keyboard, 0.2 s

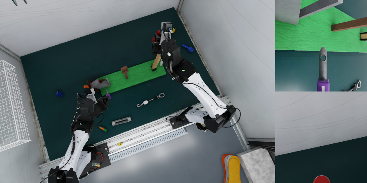R 95 727 456, -25 33 91, 97 15 21, 16. L -174 979 206, 43 59 68, 64 -73 23, 10. Camera 1093, 0 97 25, 100 0 0

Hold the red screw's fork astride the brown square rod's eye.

R> a27 f2 s6 q2 j5 x16 L> d1 s1 x10
